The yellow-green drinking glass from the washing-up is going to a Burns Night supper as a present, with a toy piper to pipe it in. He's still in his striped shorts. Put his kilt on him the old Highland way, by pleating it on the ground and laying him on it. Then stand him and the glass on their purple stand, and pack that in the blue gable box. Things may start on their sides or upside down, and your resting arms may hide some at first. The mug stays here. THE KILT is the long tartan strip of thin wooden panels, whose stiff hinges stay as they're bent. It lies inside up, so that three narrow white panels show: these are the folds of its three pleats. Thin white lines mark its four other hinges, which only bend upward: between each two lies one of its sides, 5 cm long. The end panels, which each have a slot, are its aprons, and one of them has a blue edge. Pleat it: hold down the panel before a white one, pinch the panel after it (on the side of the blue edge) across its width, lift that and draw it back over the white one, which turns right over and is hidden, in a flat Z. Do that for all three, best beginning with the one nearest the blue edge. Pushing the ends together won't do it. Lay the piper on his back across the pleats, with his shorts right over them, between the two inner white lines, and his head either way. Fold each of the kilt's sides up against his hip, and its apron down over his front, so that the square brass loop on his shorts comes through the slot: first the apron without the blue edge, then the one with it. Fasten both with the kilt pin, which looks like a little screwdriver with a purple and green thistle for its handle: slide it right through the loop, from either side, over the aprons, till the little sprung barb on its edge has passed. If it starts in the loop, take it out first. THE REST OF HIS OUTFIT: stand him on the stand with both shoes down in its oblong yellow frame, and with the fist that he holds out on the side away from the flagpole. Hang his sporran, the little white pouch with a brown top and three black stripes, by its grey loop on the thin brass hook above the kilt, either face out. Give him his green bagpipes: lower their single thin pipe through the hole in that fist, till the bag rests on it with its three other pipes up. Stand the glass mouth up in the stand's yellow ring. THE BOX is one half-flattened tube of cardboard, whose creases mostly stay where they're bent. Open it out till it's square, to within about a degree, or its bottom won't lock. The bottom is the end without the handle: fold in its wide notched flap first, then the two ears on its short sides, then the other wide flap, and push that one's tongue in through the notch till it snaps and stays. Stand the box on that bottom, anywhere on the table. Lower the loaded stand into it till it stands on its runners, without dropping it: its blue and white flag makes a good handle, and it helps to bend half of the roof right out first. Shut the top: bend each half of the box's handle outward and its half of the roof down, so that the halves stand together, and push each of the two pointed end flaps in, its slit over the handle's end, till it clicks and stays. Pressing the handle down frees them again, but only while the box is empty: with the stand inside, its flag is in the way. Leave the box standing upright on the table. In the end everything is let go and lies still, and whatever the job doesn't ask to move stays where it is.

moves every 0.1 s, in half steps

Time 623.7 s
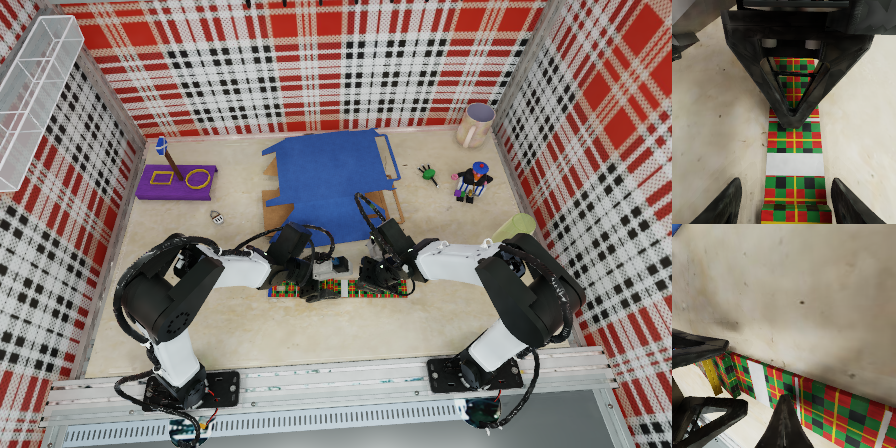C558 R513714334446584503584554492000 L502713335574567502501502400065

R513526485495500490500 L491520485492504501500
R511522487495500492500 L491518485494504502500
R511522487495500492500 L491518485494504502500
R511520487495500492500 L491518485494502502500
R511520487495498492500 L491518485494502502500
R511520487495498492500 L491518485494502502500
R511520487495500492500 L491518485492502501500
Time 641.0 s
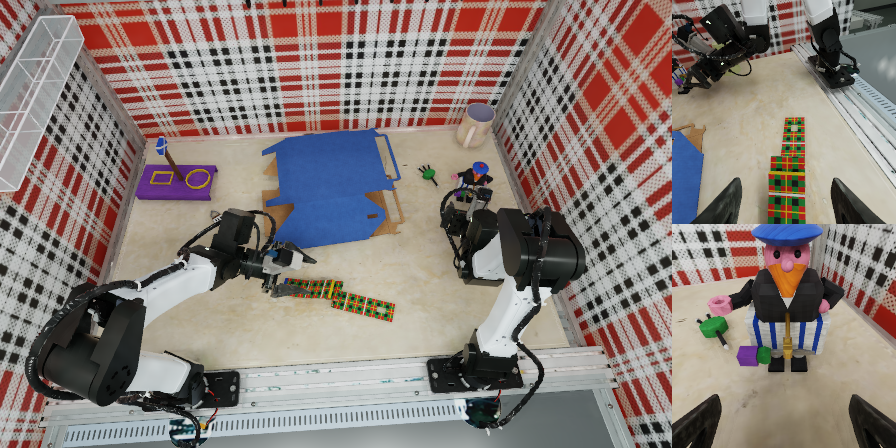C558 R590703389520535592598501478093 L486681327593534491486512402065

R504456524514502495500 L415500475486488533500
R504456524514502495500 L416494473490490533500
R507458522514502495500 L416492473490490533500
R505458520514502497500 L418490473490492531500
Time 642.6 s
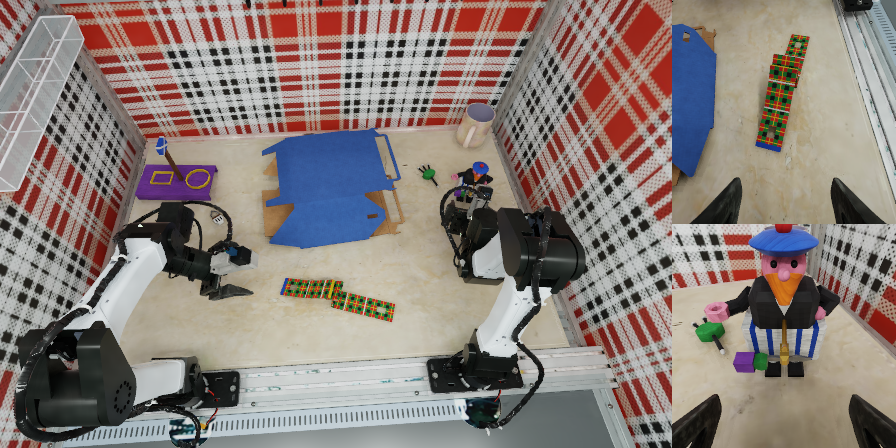C558 R590702390522533592597499477093 L456681326574567504501505400065

R503462518514500499500 L507498480488500495500
R503466514512500499500 L507498480488500495500
R503466514512500499500 L507498480488500495500
R503466514512500499500 L507498480488500495500
R503466514512500499500 L507498480488500495500
R503466514512500499500 L507498480488500495500
R501468514512500499500 L507498480488500495500
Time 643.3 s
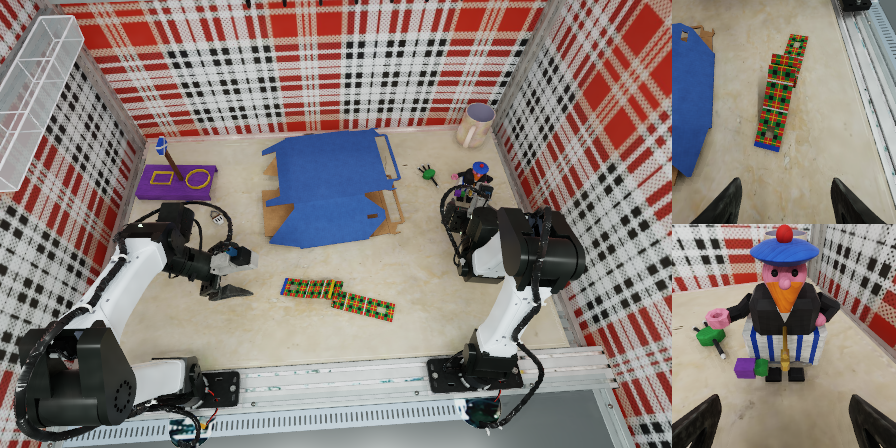C558 R590701390522532592597499477093 L456681325574567503500503400065

R501472512510500499500 L507498482490500495500
R500476508508500499500 L507498486492500496500
R502480506506500498500 L506498492494500496500
R502480504506500498500 L506496494
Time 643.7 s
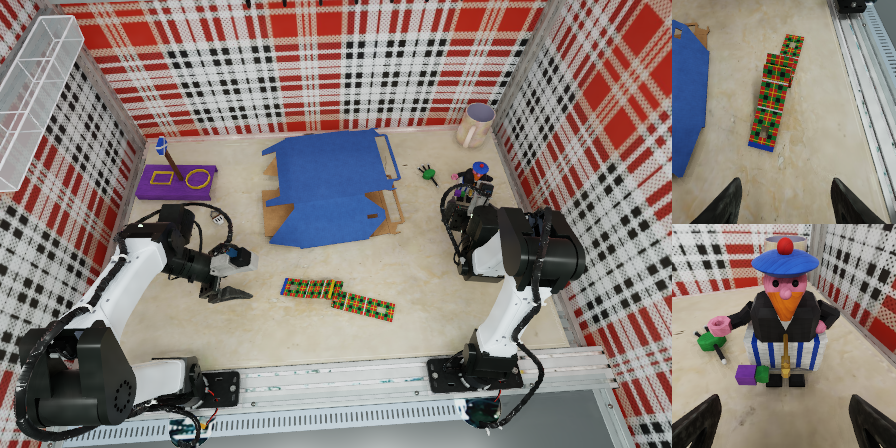C558 R590700391522531593597499477093 L456681324574567501500501400065

R502480504506500498500 L506496496
R500482504506500498500 L506496496
R500484504506500498500 L506496496
R502484504 L506496496
R502484504 L506496496
R502484504 L506496496
R502484504 L506496496
R502484504 L504496496
R500486504 L504496498
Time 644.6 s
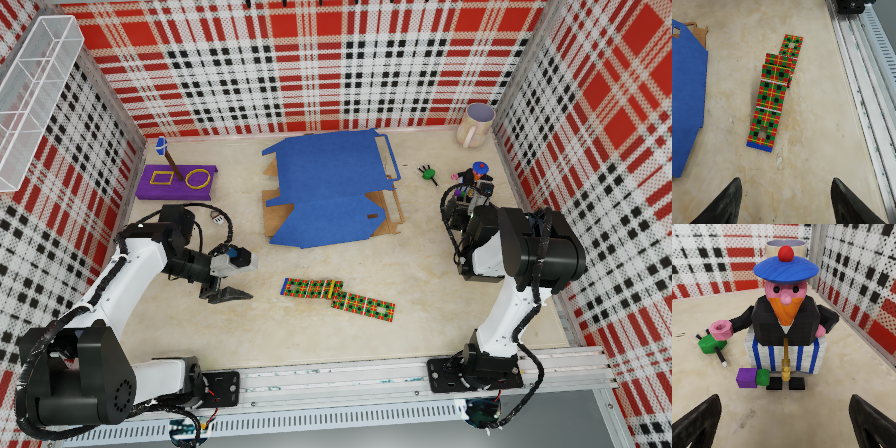C558 R590699391522530593597499477093 L456681324574567500500500400065

R500488502 L504496498
R502490502 L504496498
R502492502 L504496500
R502494500 L504496500
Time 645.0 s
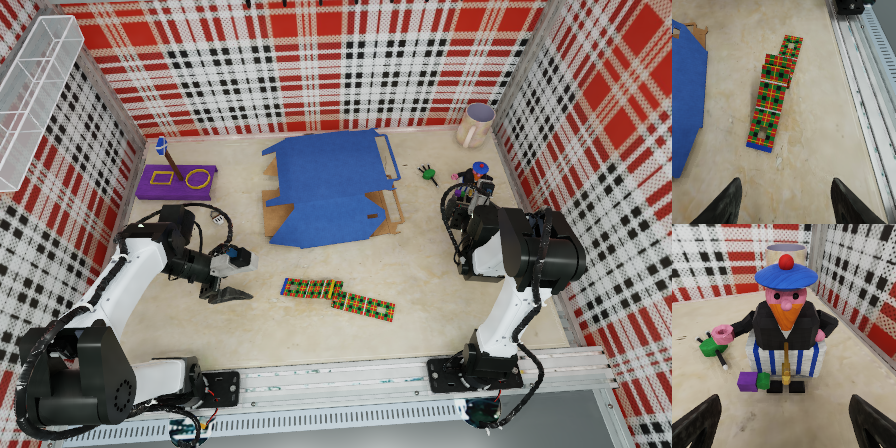C558 R591699392522529593597499477093 L456681324575567500500500400065

R500496500 L504496500
R500496500 L502496500
L502496500
L502496500
L502496500
L502498500
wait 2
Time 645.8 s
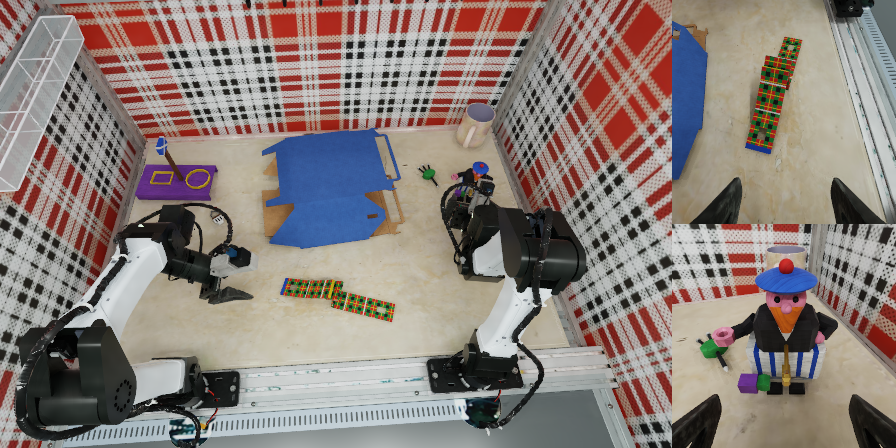C558 R591698392522528593597499477093 L456681323575566500500499400065

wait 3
L508502504
L525512516500506502500
L552528531502512504500
L583544547504518506500
